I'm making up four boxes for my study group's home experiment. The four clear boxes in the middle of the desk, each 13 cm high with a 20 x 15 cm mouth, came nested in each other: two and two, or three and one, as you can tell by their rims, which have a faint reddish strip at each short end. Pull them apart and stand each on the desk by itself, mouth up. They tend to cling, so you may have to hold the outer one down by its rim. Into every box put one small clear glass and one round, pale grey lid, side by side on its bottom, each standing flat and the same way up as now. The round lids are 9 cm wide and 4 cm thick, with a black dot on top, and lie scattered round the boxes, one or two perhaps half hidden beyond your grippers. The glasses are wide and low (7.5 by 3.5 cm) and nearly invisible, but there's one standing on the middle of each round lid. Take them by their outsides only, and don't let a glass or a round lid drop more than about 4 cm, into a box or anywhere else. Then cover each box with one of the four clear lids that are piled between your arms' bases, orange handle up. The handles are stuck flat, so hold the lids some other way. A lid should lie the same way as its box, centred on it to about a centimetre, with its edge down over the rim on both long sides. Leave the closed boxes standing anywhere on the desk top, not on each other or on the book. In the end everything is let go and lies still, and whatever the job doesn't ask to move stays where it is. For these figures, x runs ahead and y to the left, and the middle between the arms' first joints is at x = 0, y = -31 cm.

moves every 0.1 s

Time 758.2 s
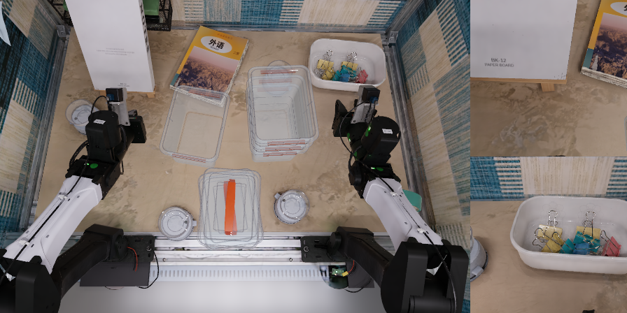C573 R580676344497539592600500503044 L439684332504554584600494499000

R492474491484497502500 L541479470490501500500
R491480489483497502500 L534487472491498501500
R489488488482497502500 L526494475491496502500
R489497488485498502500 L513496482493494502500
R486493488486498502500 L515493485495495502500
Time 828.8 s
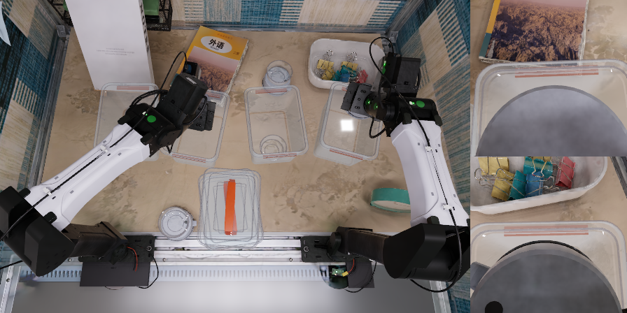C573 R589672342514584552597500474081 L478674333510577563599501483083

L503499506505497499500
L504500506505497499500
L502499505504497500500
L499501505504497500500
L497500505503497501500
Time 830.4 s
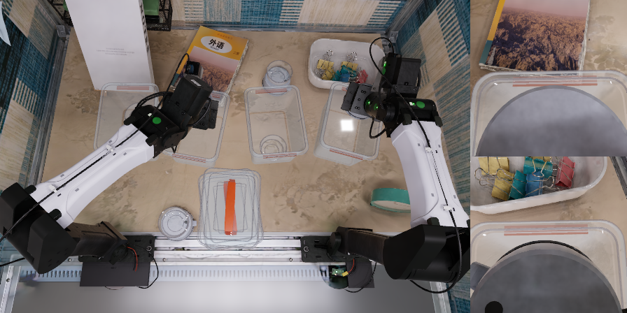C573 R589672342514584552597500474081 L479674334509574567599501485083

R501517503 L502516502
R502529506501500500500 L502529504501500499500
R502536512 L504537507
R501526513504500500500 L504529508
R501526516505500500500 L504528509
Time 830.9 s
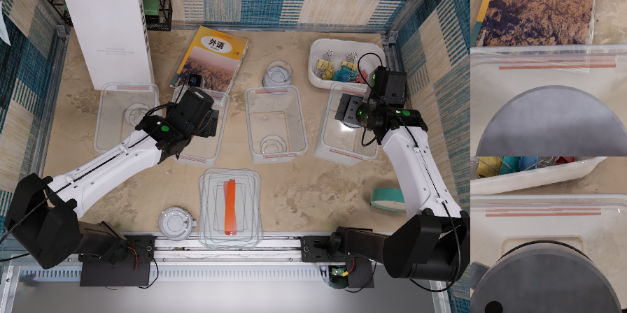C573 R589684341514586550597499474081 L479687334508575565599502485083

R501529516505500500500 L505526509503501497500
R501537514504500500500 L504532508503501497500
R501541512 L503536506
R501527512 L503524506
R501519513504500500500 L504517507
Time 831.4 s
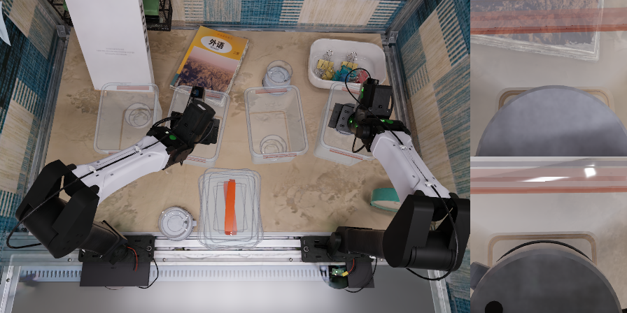C573 R589698341514586550597499474081 L479700334508575566599502485083

R501516513504500500500 L504512507502501498500
R500514511503500500500 L503511506
R500518508 L501515504
R500517507 L501515503
R500516507 L500515502
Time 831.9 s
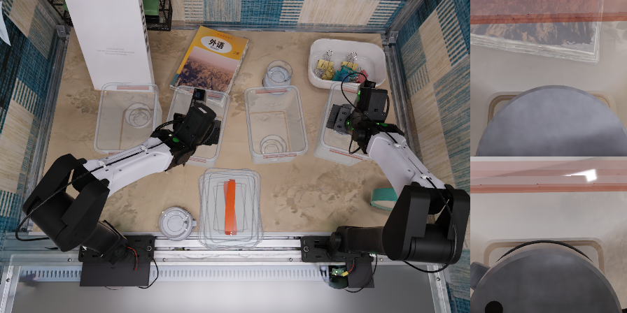C573 R590703343514585552597500474081 L480705335509574567599501485083

R500516506 L500513502
R500514506 L500511501
R500513505 L500510502
R500513505 L500511501
R500514504 L499512501
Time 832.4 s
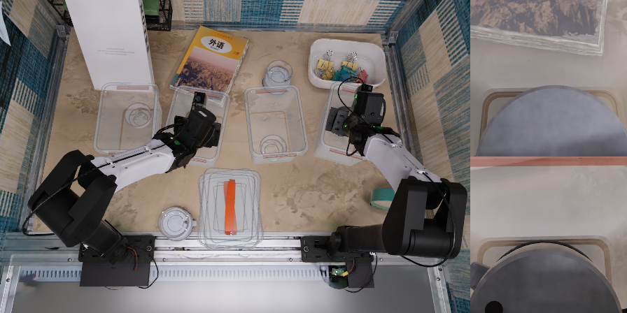C573 R590707343514584552597500474081 L480709335510573567599500485083

R500511504 L499510501
R500509504 L500506501
R500506505 L500503502
R500506505 L500503502
R500506504 L500503501
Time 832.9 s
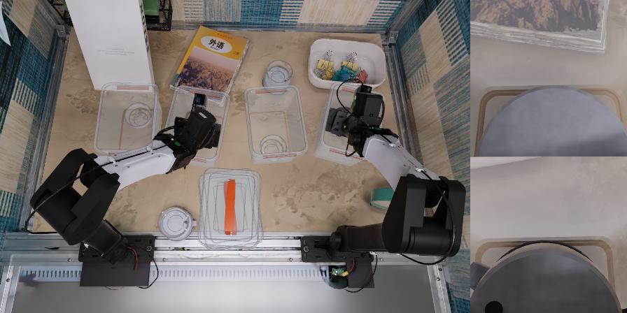C573 R590708343514584553597500474081 L480710335510573567599500485083

R500506503 L499503501
R500505502 L499503501
R500502502 L499502501
hold
hold
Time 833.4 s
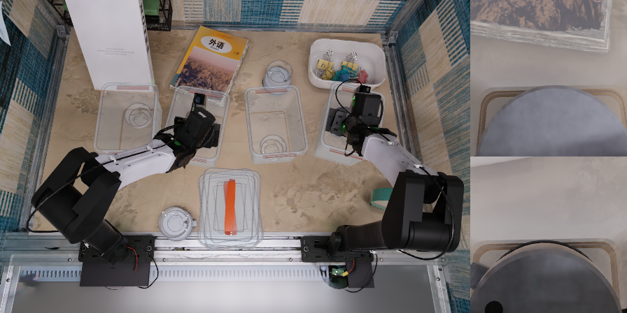C573 R590709344514584552597500474081 L479710335510574567599501485083

hold
hold
hold
hold
R500500500499500500514 L500500500500499500514
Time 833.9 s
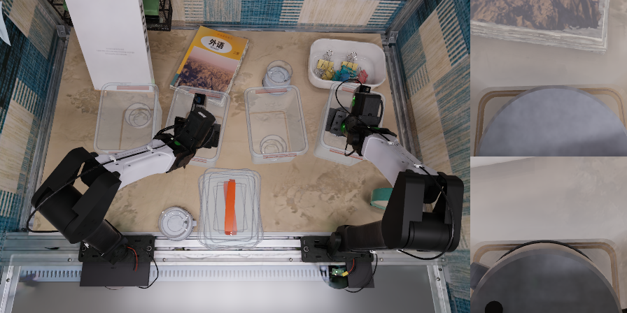C573 R590709344514584552597500474082 L480711335510574567599500484084

R500500500499500500505 L500500500500499500505
hold
hold
hold
hold
R500490499 L499490499
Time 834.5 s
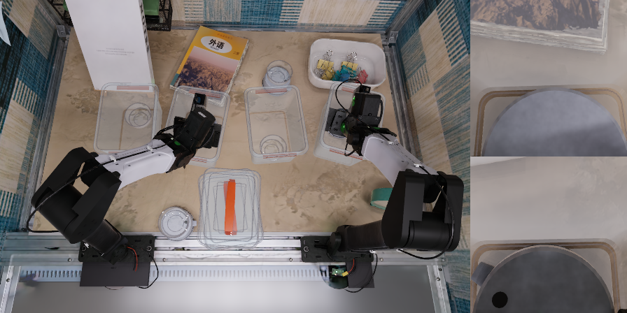C573 R590709343514584552597500474086 L480711335510574567599500484087

R500481498498500500500 L499480499499500501500
R500471498 L498469498
R500463497 L499458499
R500452495 L500441500
R500446492 L499433498501500500500
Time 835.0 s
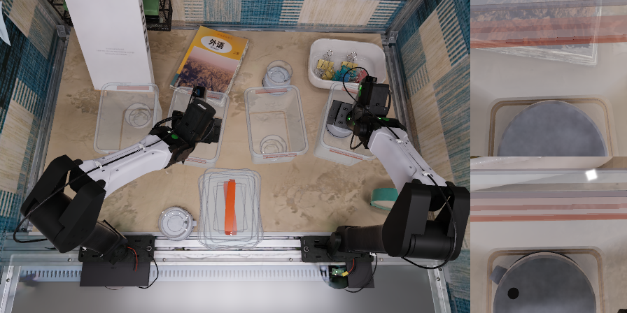C573 R590698345514584552597500474086 L480699336510574566599501485087

R499438489 L496430492
R499435485 L494429486
R494443484497499500500 L490444474495504503500
R491453485496499500500 L487458464492507504500
R479476493494497501500 L484482453488512505500
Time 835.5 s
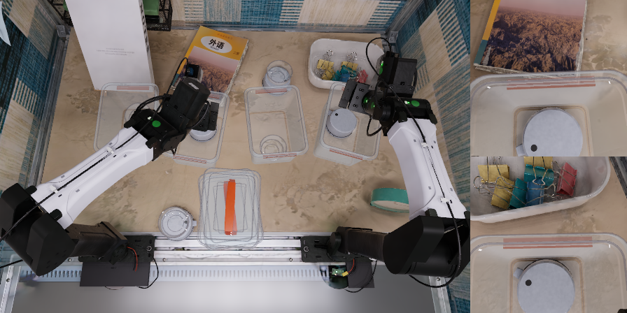C573 R589673345514583554597500474086 L478675333512574566599500483087

R467491502493495501500 L484496447485517505500
R467503506494496501500 L488502452487517504500
R467510511493496501500 L488507452487517505500
R468508513494497501500 L487510453487517506500
R464504519496496501500 L486511452487518506500
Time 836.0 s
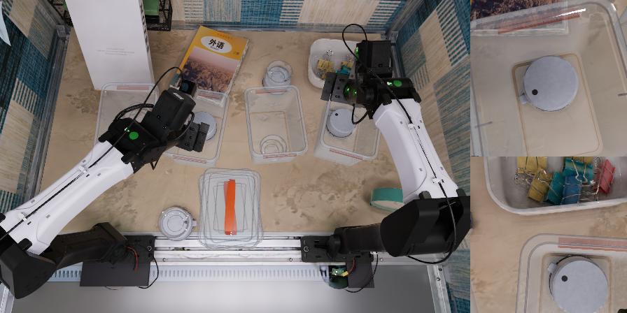C573 R575674351509587549599500483086 L474674318518583553594501466087

R461503521497495501500 L485509451487518505500
R462505520497495501500 L485509451487518505500
R462506519496496501500 L484508452487517506500
R463509519496496500500 L484510451488517506500
R462510518496495500500 L484511450488518507500
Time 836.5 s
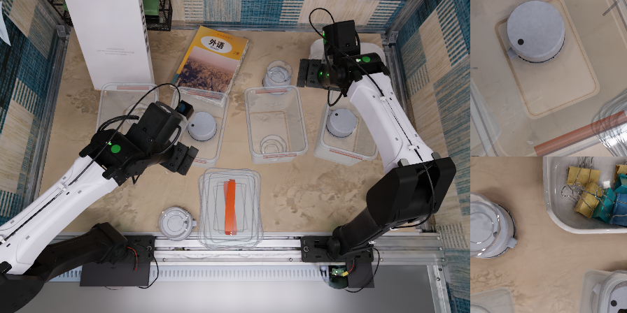C573 R560676362504588547600500492086 L468676304521589540586503450087

R463512517495495500500 L484511450488518507500
R463514516495495500500 L484510450488518507500
R462515516496495500500 L485510450488518507500
R462516515496494500500 L484511449488518508500
R469522511496495500500 L483511447487518509500
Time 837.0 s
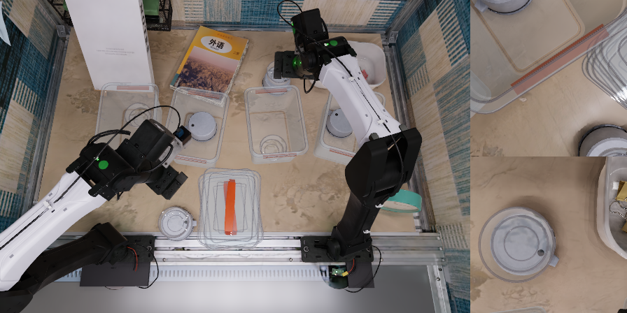C573 R545682371500590544600500500086 L463678290519595527575504434087

R477527508496497500500 L481512445487519510500
R485526503497498500500 L482511451488516509500
R489516503 L480511450489516509500
R491506502 L479512448489517510500
R492503500 L480511453490515509500
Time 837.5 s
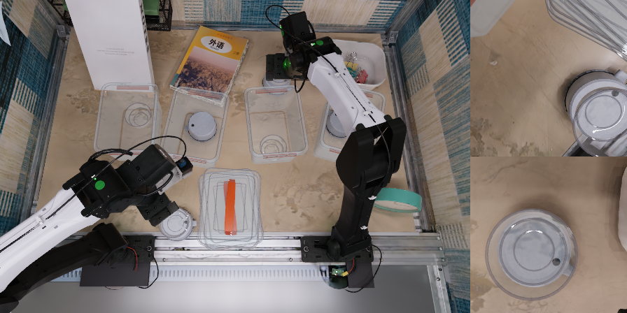C573 R542688373500591541600499502086 L458681274513598515559504420087

R493503499 L480510456490514510500
R493503498 L481510460491512510500
R493504498 L481510462492511510500
R494504498 L481509467493508509500
R497504498 L483510475495505507500
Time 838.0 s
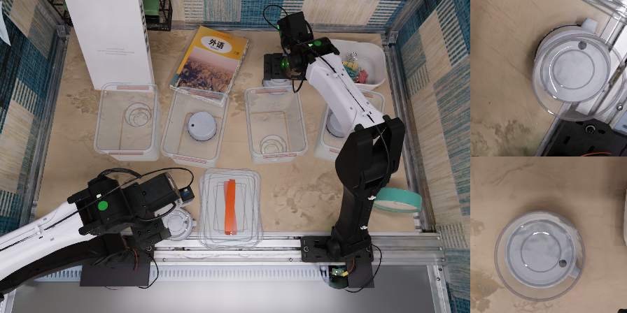C573 R540688373499591542600500503086 L455684263507600506544503410087

R499504498 L486511481496503506500
R501504498 L488512484496502506500
R500503499 L489510487497502505500
R500502499 L491510489497502504500
L492510490497502504500
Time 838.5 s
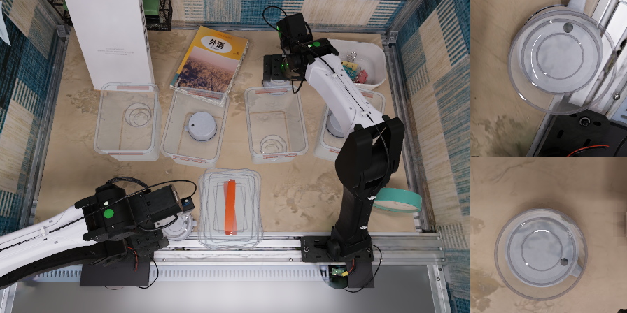C573 R540689373499591541600500502086 L453687259503600504540502408087

L493510490498502504500
L493508491498501503500
L493506492498500503500
L492503495498500503500
L492502495498500503500
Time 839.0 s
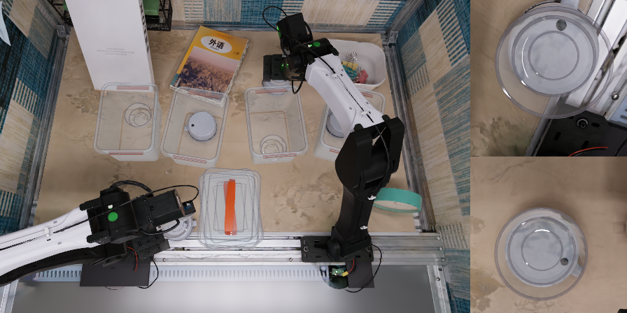C573 R540689373499591541600500502086 L453689257502600503539502408087

L492502495498500503500
L492502495
L492502495
L493502495
L495500497
L497500498
hold
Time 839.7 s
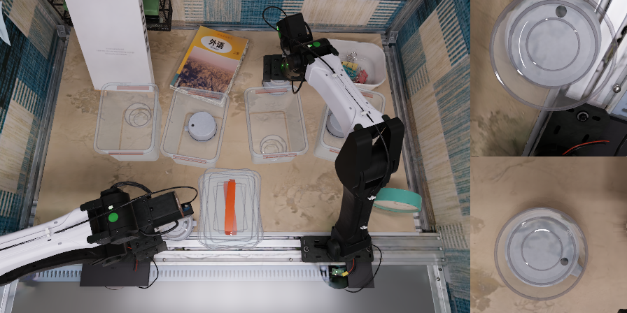C573 R540689373499591541600500502086 L452690257499600502539502408087

hold
hold
hold
R500506500497500500500 L505506502500500499500
R500512501494500499500 L510512504
R500516501491500499500 L515518506
